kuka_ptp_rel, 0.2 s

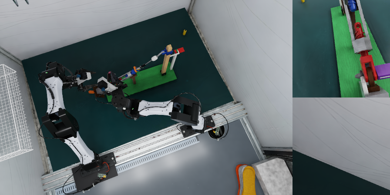R joints 59 113 73 38 58 -26, 383 63 240, 100 2 -1, 2 -89 46, 16. L joints 0 129 113 -82 65 111, 419 156 165, -5 -91 -42, -97 14 -18, 63. Camera 9 12 1093, 23 -8 -97, -34 -94 0

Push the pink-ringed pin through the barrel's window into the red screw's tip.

R: PTP_REL {A1 0.51, A2 0.74, A3 -1.49, A4 1.62, A5 0.15, A6 -0.15}
R: GRIP(0.0)
L: PTP_REL {A1 -0.03, A2 0.11, A3 0.17, A4 0.00, A5 0.00, A6 -0.07}
L: GRIP(63.8)
